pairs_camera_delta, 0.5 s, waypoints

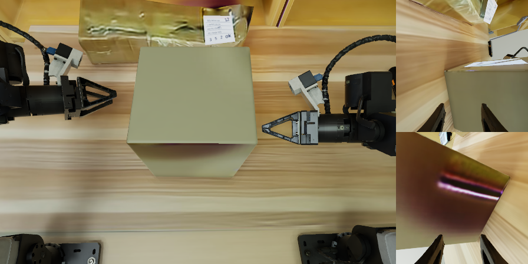R 151 -6 497, -94 1 35, 35 2 94, 45. L -196 -75 511, 85 -12 51, 49 -17 -85, 46. Camera 558, 1 -39 -92

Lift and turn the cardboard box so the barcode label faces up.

R: position x=+12 y=-16 z=-10 rotation rx=-30.5 ry=-14.1 rz=+15.3 grip=+48 | L: position x=+3 y=+35 z=-15 rotation rx=+17.5 ry=+7.0 rz=+23.8 grip=+47
